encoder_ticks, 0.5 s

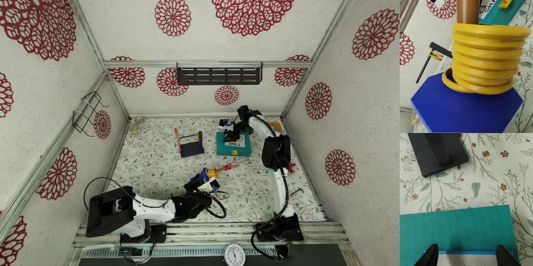R joints 10 142 127 -62 -36 -65, 506 -111 87, 10 60 -80, 99 -16 0, 59. L joints -74 81 25 19 -57 22, 217 53 129, 93 -20 -31, -36 -53 -77, 19. Camera -127 54 885, 64 -1 -77, -1 -100 0
2158,3667,3494,1340,1642,1306,59,1205,2973,2334,2269,1400,2294,19

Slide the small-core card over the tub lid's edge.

2165,3678,3471,1384,1641,1318,60,1205,2973,2334,2269,1400,2294,0
